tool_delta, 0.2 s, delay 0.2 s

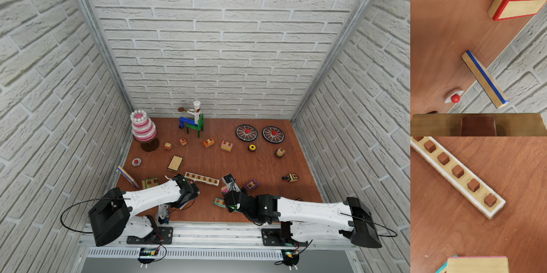R 110 762 273, -37 70 61, 86 1 51, 30. L -229 767 268, -71 61 35, -69 -55 -46, 63. Camera 889, 1 79 62, 100 -1 0

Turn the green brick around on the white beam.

R500501499499499499470 L500496498498504492460
